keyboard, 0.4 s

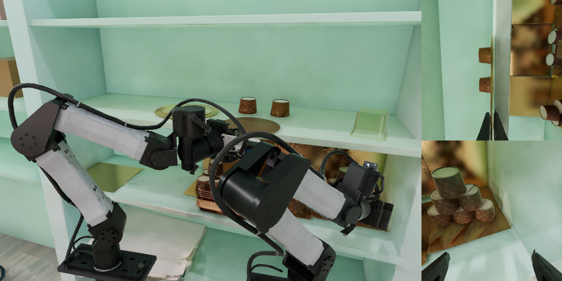R 409 433 686, 60 39 70, 76 -1 -65, 91. L 69 247 752, 65 0 76, 0 100 0, 3. Camera 553, 0 34 94, 100 0 0

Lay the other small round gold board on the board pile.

L> a8 r42 s5 l3 x3
